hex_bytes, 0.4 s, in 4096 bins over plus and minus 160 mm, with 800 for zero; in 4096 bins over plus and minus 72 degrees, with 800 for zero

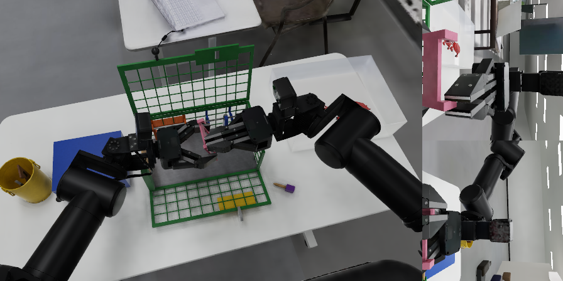R 3 585 306, -96 10 -28, -28 2 96, 8. L 1 642 338, 97 8 21, 22 0 -98, 72. Camera 863, 0 88 47, 100 0 0

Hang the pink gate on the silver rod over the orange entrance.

800800800800800800C6E7FE8007F2800800800B6B
